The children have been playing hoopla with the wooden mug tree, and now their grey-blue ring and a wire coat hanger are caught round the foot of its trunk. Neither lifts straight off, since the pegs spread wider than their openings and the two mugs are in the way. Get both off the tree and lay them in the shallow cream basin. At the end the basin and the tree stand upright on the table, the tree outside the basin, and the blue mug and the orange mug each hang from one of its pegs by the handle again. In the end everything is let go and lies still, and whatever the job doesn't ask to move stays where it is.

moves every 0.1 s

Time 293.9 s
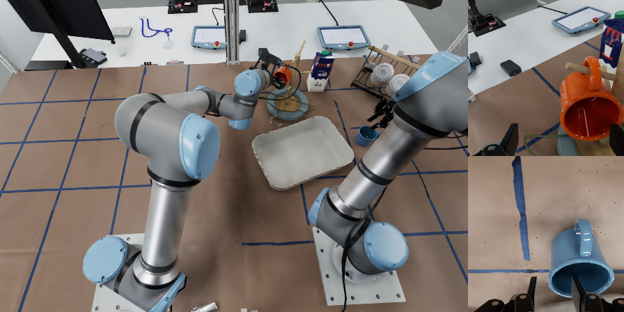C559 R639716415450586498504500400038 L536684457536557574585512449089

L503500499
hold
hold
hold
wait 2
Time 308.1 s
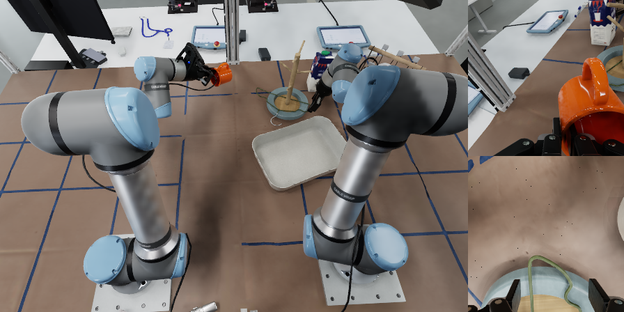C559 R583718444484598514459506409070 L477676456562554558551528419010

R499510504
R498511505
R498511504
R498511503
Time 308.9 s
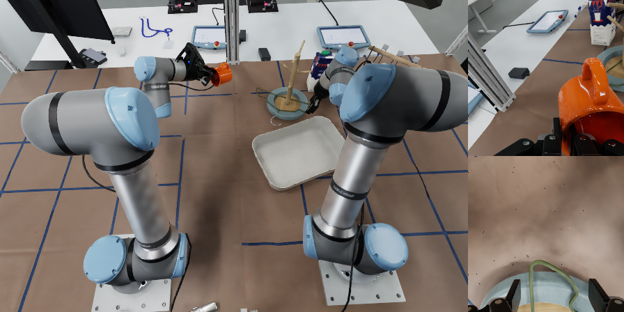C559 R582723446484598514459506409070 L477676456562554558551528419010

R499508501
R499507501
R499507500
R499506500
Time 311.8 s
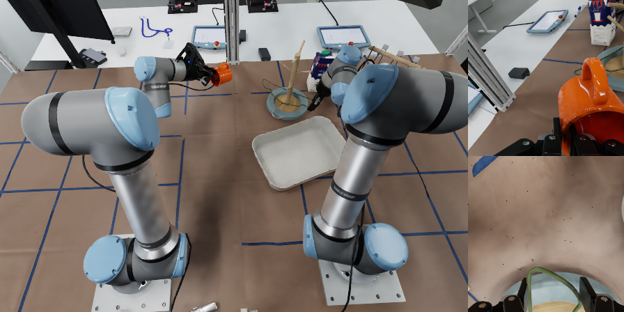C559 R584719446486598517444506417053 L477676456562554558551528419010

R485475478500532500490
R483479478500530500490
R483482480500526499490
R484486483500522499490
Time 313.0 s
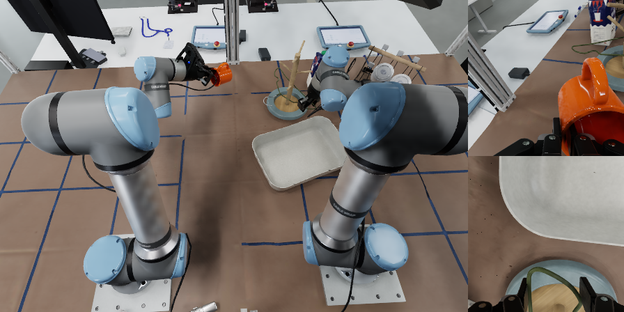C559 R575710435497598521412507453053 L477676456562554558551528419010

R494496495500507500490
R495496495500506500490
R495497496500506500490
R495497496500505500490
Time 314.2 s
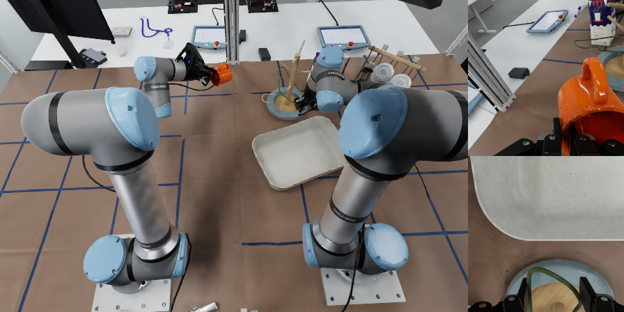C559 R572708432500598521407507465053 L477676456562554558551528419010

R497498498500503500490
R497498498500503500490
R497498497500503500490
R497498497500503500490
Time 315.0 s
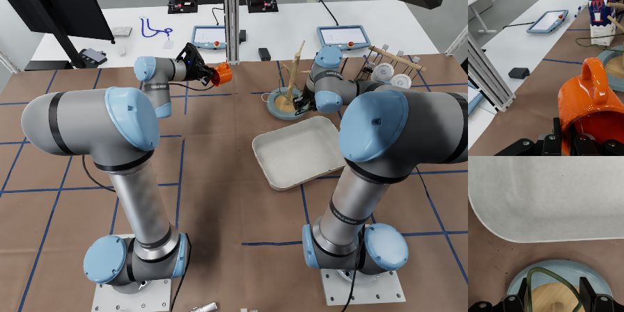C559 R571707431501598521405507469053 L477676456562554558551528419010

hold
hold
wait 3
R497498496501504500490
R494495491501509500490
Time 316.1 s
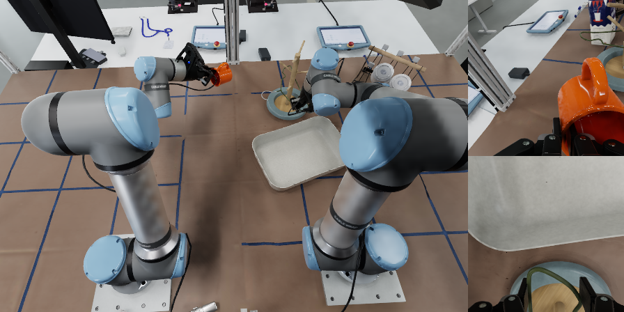C559 R568705427504598522402508481053 L477676456562554558551528419010

R486491484503516500490
R485490484503516500490
R488493487502512501490
R487493488503512500490
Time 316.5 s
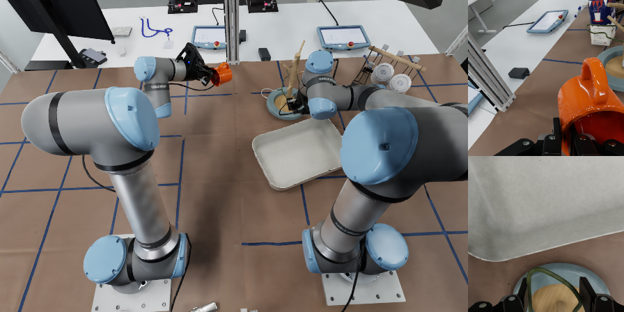C559 R565703424506597523401508494053 L477676456562554558551528419010

R486492489503512500490
R485492489504513500490
R483491489504513500490
R485492490504512500490
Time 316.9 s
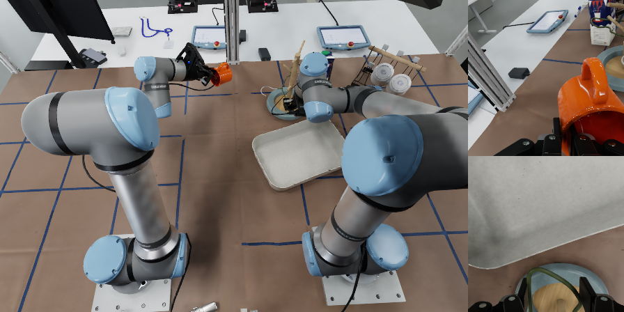C559 R561701421509596525400508504053 L477676456562554558551528419010

R485488490505510498490
R485484490507508496490
R495478498505498495490
R505474505502488495490
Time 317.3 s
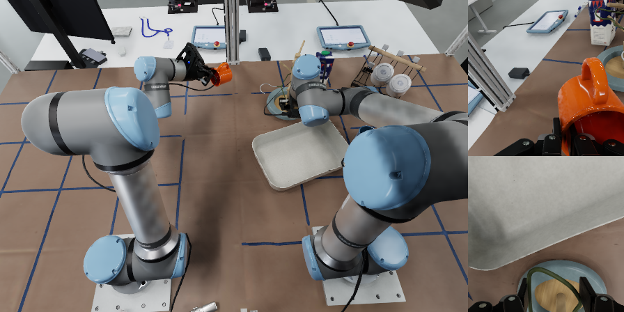C559 R558698419513595529401510510053 L477676456562554558551528419010

R512477510499484496490
R516480514497482497490
R517484515497483498490
R517486516496484499490
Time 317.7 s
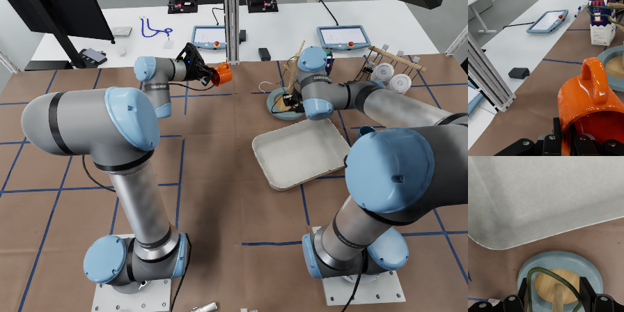C559 R561693422511595529401513496053 L477676456562554558551528419010

R515489514497487499490
R515490515497487499490
R515492515497487499490
R516493516496487499490
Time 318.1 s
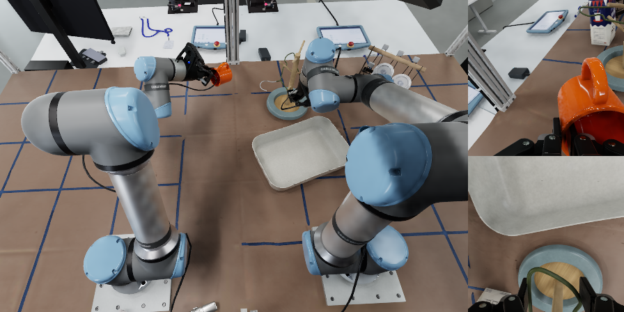C559 R565690425509596528402514484053 L477676456562554558551528419010

R516493517496487499490
R515494516496488500490
R515494516496488500490
R515494517496487500490
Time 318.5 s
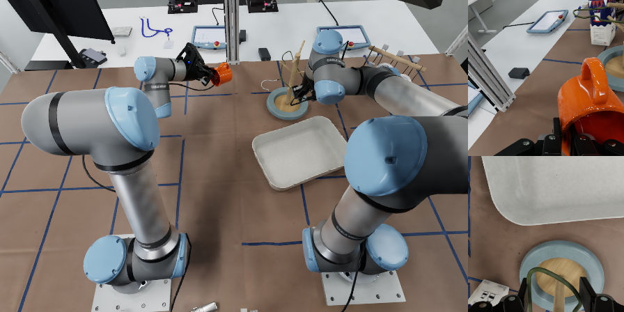C559 R568688429507596526404514474053 L477676456562554558551528419010

R515494518496487499490
R515494518496487499490
R514494518497487499490
R514494518497487500490
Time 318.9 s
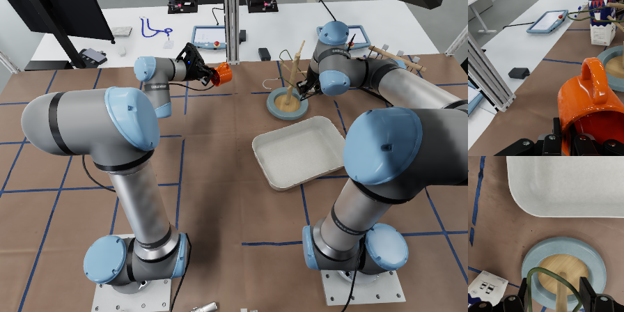C559 R572686434505597524408513463053 L477676456562554558551528419010

R513493519496487500490
R513493519496487500490
R512493520496486500490
R511494518496487500490
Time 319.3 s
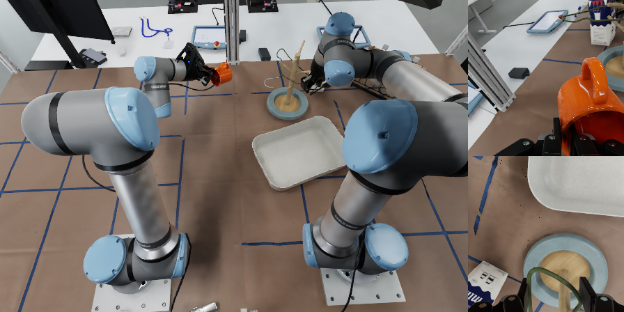C559 R575684438502598521413512453053 L477676456562554558551528419010

R511489524495483500490
R511485529494479499490
R505477531491476498490
R499470531489475496490
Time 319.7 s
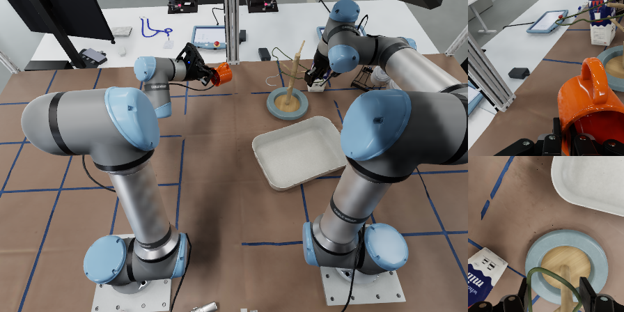C559 R577681444500599516422510439053 L477676456562554558551528419010

R489468516491485498490
R482468502493496499490
R481474491496506501490
R483479485499512502490
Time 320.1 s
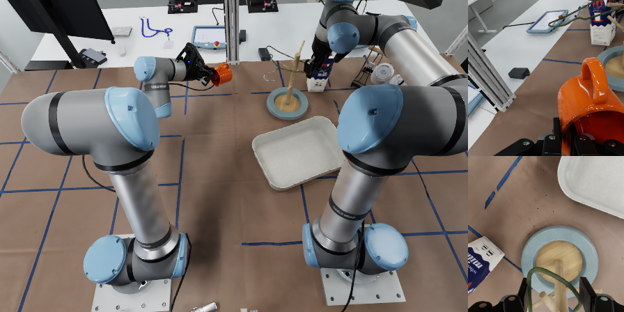C559 R573673446501599510426507433053 L477676456562554558551528419010

R486482482500516502490
R490486485501515502490
R492489483501516502490
R493490482501518501490
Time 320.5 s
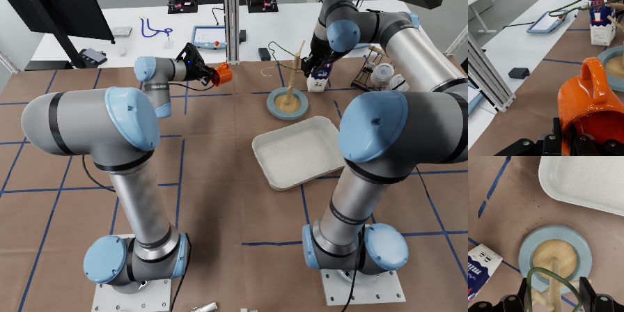C559 R571669442500599511418506443053 L477676456562554558551528419010

R494491481501519501490
R493491480501520501490
R492492479500521501490
R491493479500521501490
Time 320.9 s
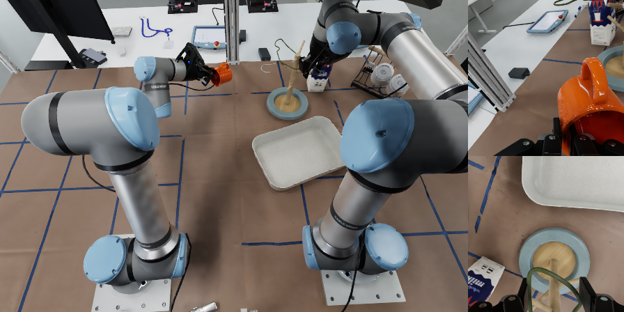C559 R569667438501599511410506457053 L477676456562554558551528419010

R492495483500516501490
R491495484499516501490
R489496484499516501490
R488495483498518502490
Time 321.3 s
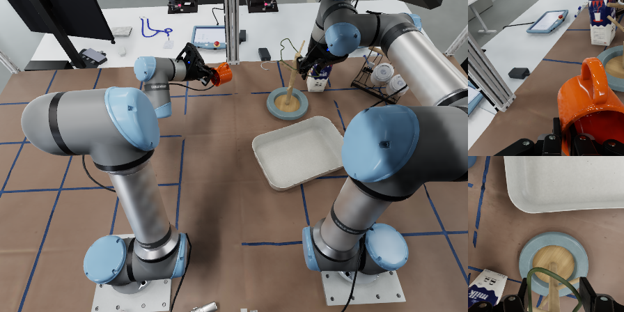C559 R567666434502599511405505471053 L477676456562554558551528419010

R489496485499515502490
R488495486498515502490
R486495486498515502490
R485494485498516502490
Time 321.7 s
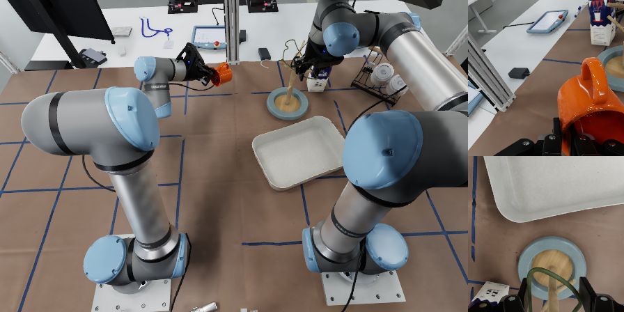C559 R564664430502600509401503483053 L477676456562554558551528419010

R485493486498515502490
R480488486498519502490
R475483485498523502490
R472476487500527500490
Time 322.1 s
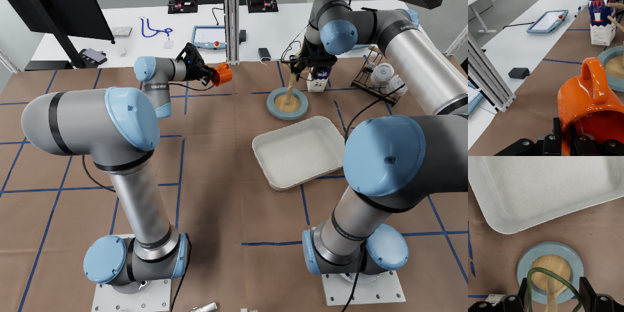C559 R560662426502600507400502499053 L477676456562554558551528419010

R470469489502529498490
R474462494507527494490
R479456499511523490490
R486464501510516491490
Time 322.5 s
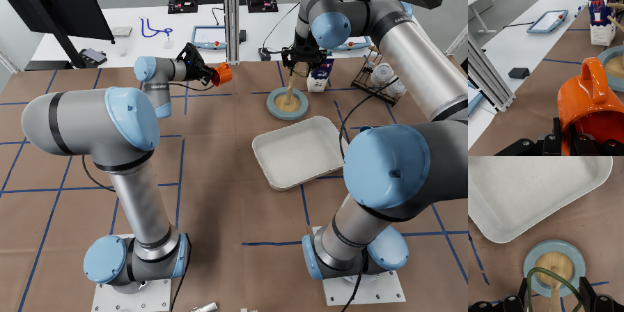C559 R553654425508599510402505521053 L477676456562554558551528419010

R492474501507510493490
R496485501504506496490
R498492501502503498490
R499496500
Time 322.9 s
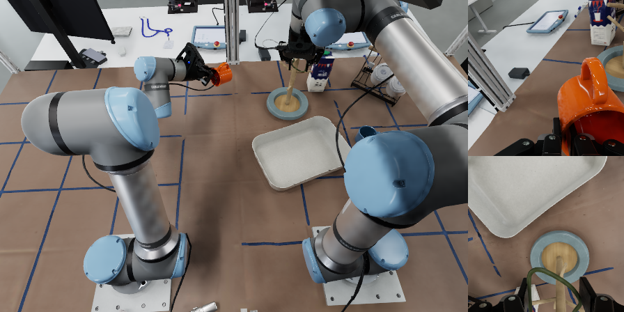C559 R552649425513598514404508528053 L477676456562554558551528419010

hold
hold
hold
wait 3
R498494490498492500490
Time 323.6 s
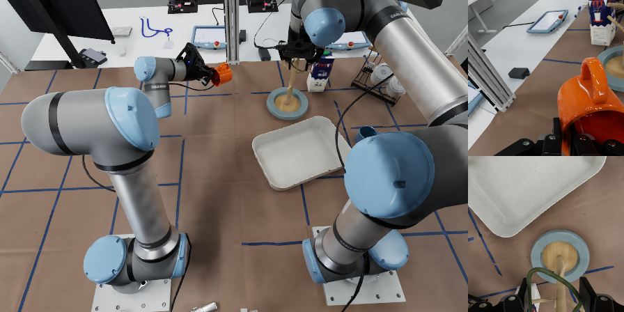C559 R552648425513598514405509528053 L477676456562554558551528419010

R496487480496485500490
R496485475495482500490
R496485473495481500490
R496487474495482500490
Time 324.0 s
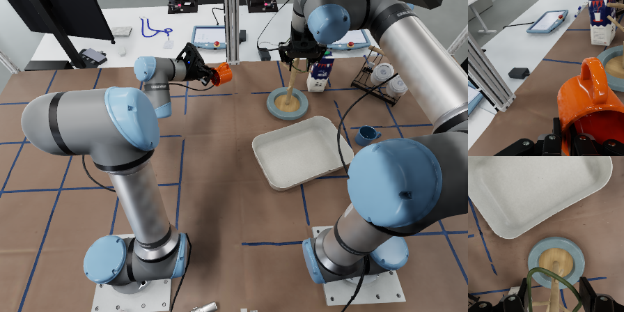C559 R551645420512599513402510515053 L477676456562554558551528419010

R496488476496483501490
R497492481497487501490
R497495481497487501490
R499496480497487501490
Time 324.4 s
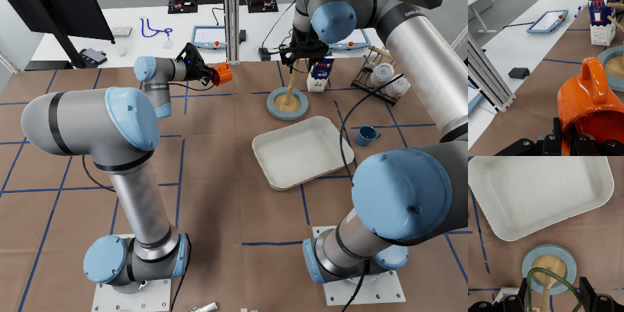C559 R550643414509599511400509503053 L477676456562554558551528419010

R500497478497486500490
R500498477497486500490
R500499481497489500490
R502503482497488501490
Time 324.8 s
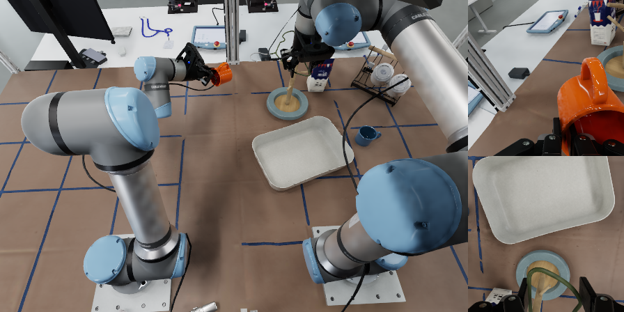C559 R550642409508599510401509491053 L477676456562554558551528419010

R504507483497488501490
R505511482497487501490
R506513481497486501490
R505511486498489501490
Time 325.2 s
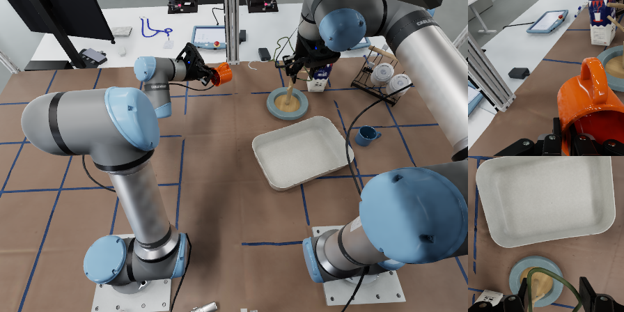C559 R551644405506599508402508481053 L477676456562554558551528419010

R506513488498488501490
R507515491498488501490
R508518491498487501490
R509520492498486501490
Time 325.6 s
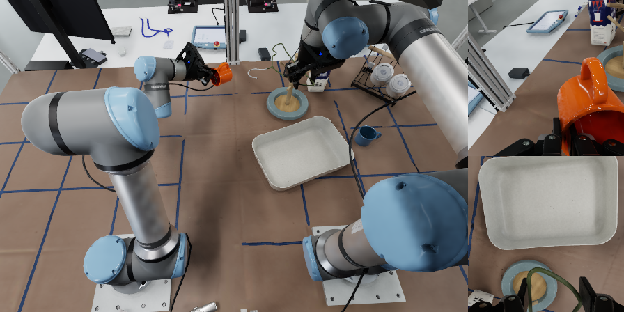C559 R553647403505600507405507470053 L477676456562554558551528419010

R507517494499488501490
R508517495499488501490
R508518496499488501490
R509520497498487502490
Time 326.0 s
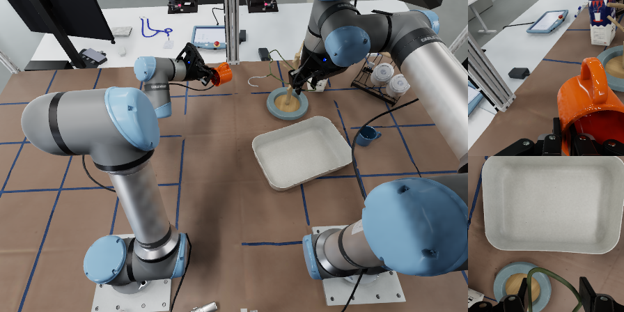C559 R555651401503600507408506461053 L477676456562554558551528419010

R510522497498486502490
R508518498498488501490
R508519498499488501490
R508519499499487501490
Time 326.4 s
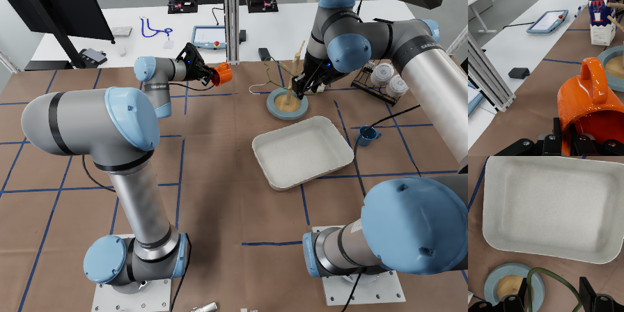C559 R557655401502600505413504451053 L477676456562554558551528419010

R509521499499486502490
R510522499499486502490
R508518499499488502490
R508518500499488502490
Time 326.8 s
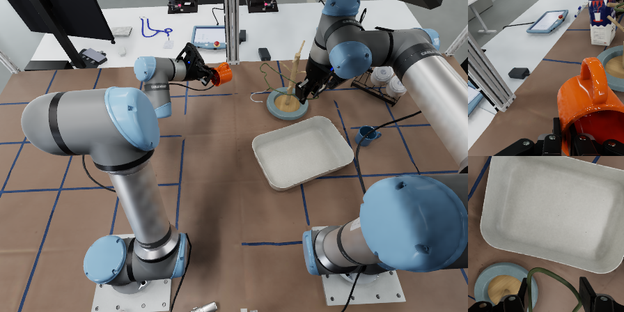C559 R559660400499600505419502441053 L477676456562554558551528419010

R508519500499488502490
R509520501499487502490
R510522501499486502490
R508519501499488501490
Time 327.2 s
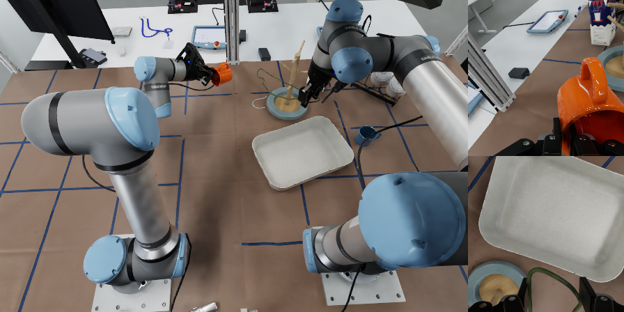C559 R561664401497600504426501433053 L477676456562554558551528419010

R508520501499488501490
R509520502499488502490
R509521502499487502490
R510523502499486502490
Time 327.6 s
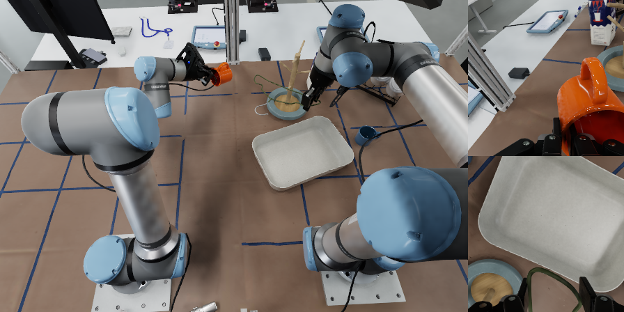C559 R563669401496600503433499426053 L477676456562554558551528419010

R508519502500488502490
R508519502500488502490
R509520502500488502490
R509521502500487502490
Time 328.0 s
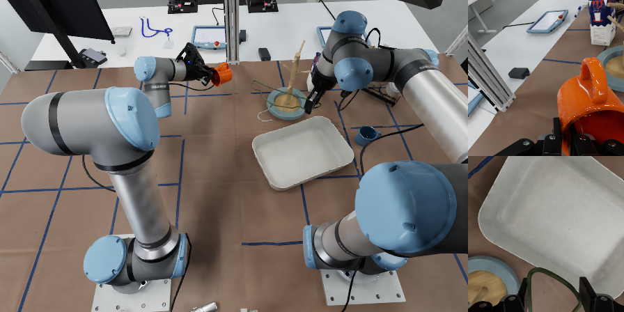C559 R565673401494600502442498419053 L477676456562554558551528419010

R510523502500486502490
R508519502500488502490
R509519502500488502490
R509520502500488502490
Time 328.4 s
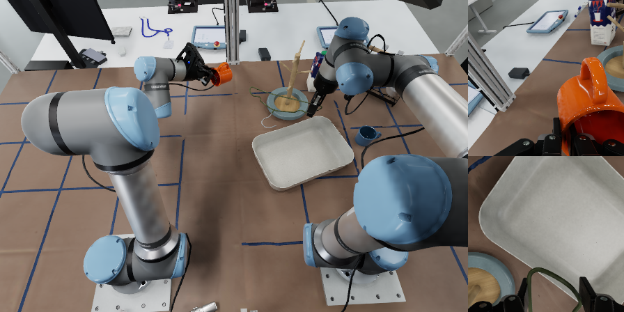C559 R567677402492600502451498413053 L477676456562554558551528419010

R510521503500487502490
R510523503500486503490
R508519502500488502490
R509519502501488502490
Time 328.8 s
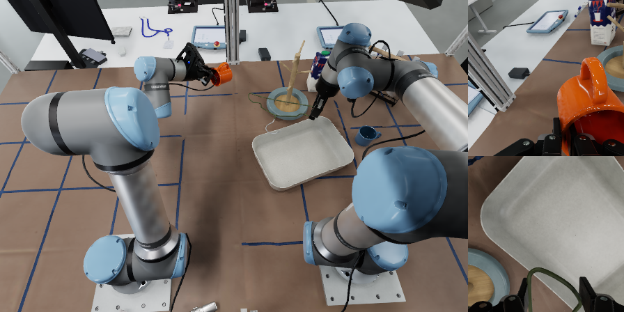C559 R569682403490600501461497408053 L477676456562554558551528419010

R509519503501488502490
R510521503501487502490
R511522503501486503490
R509518502501488502490
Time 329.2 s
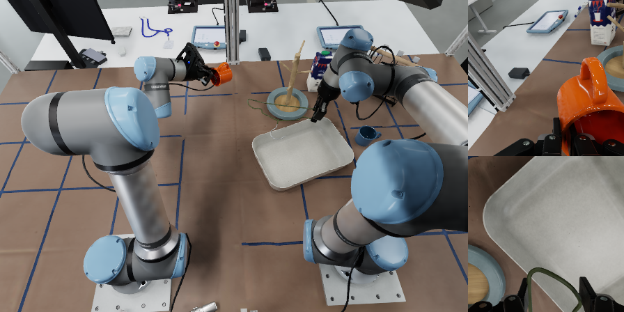C559 R571686403488599501471498404053 L477676456562554558551528419010

R509519502501488502490
R509519503501488502490
R510521503501487503490
R511522503501486503490
